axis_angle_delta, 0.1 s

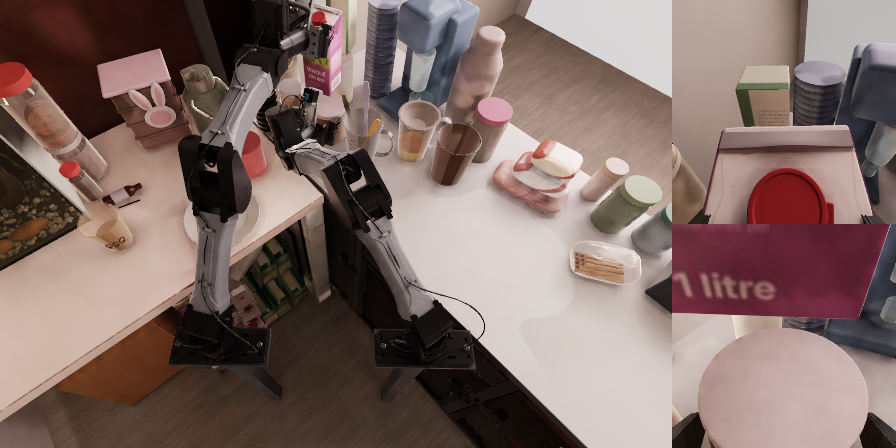R 598 12 92, 86 -46 -22, -46 -89 3, 92. L 637 11 324, 84 -48 -26, -49 -87 0, 68. Camera -190 -46 849, 51 2 -86, 1 -100 -1

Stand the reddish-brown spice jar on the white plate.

right position: 0.9 -0.3 0.3; rotation: 0.60 -0.76 -0.25 1.9; gripper: 9.2
left position: 0.1 0.0 -0.2; rotation: 0.41 0.16 0.90 0.3; gripper: 2.8
